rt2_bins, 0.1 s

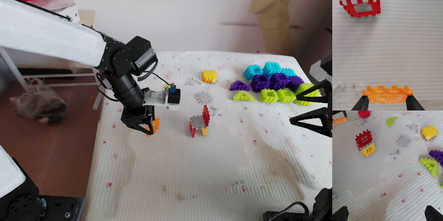R 233 -295 168, 38 66 -64, 87 -50 -1, 94. L 230 68 70, -5 -40 -92, -100 -1 5, 47. Camera -99 22 501, 67 1 -75, 5 -100 3

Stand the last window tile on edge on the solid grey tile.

0 128 128 128 128 128 128 0 129 122 131 115 128 130 247
